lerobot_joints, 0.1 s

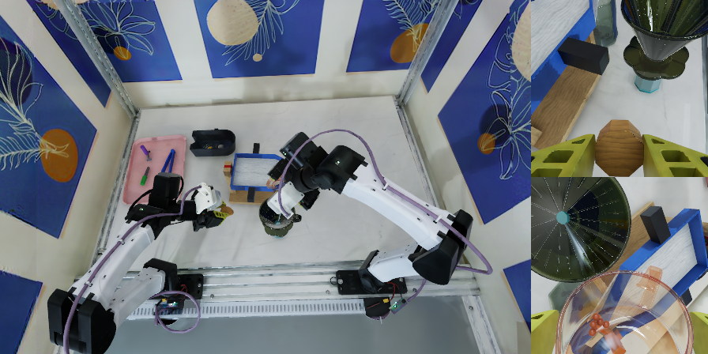R joints 49 77 80 -63 -2 -93, 209 -60 234, 29 40 -87, 53 69 49, 82. L joints -16 51 33 -33 46 43, 183 125 155, 22 -81 -54, -97 -26 0, 28. Camera -177 -33 935, 52 4 -86, -1 -100 -5
{"right_j1.pos": 49.0, "right_j2.pos": 77.0, "right_j3.pos": 79.9, "right_j4.pos": -63.4, "right_j5.pos": -2.2, "right_j6.pos": -92.7, "right_grip.pos": 89, "left_j1.pos": -15.9, "left_j2.pos": 50.6, "left_j3.pos": 32.9, "left_j4.pos": -33.2, "left_j5.pos": 46.2, "left_j6.pos": 43.0, "left_grip.pos": 30}

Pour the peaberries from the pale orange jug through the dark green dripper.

{"right_j1.pos": 57.1, "right_j2.pos": 73.9, "right_j3.pos": 75.4, "right_j4.pos": -58.8, "right_j5.pos": 10.5, "right_j6.pos": -89.5, "right_grip.pos": 74, "left_j1.pos": -15.9, "left_j2.pos": 50.6, "left_j3.pos": 32.9, "left_j4.pos": -33.2, "left_j5.pos": 46.2, "left_j6.pos": 43.0, "left_grip.pos": 17}
